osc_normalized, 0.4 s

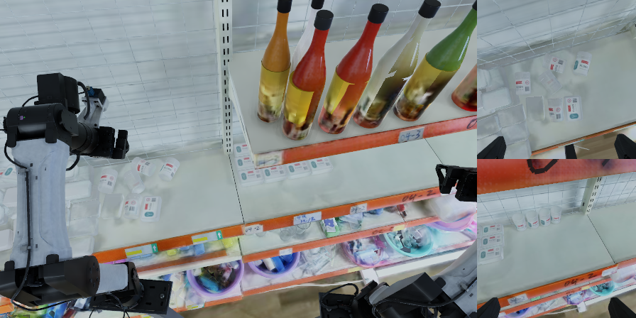R 274 -477 319, 84 -2 -54, -1 -100 4, 95. L 280 362 311, 46 2 -89, 0 -100 -2, 95. Camera -112 27 885, 55 2 -83, 7 -100 2

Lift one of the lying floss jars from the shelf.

[-0.008, 0.034, -0.162, 0.030, 0.011, 0.027, -0.53, 0.074, -0.044, -0.157, -0.003, -0.003, -0.052, -0.35]
